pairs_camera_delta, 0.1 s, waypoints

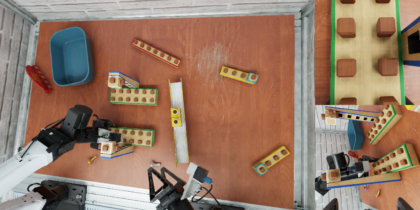R 3 192 499, -51 -66 55, 49 31 82, 68. L -167 121 702, 64 12 76, -7 99 -9, 63. Camera 696, -17 -10 -98

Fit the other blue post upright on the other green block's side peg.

R: position x=+0 y=-1 z=+0 rotation rx=+0.3 ry=+0.5 rz=+0.3 grip=+1 | L: position x=+3 y=+0 z=+1 rotation rx=-0.4 ry=+0.0 rz=-0.4 grip=-41
